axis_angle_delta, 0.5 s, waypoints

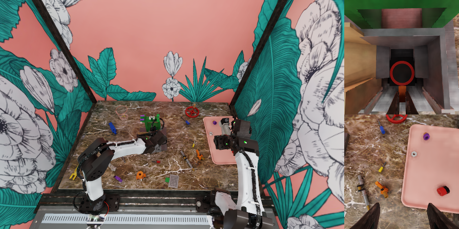R 267 -326 222, 57 10 -82, 17 -99 -1, 64. L 322 48 34, 51 3 -86, 6 -100 0, 10. Camera -122 -60 910, 63 -1 -78, 1 -100 2

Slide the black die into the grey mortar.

right position: 0.0 0.0 0.0; gripper: 6.3
left position: 1.3 0.1 0.1; rotation: -0.28 0.90 -0.34 0.6; gripper: 0.0
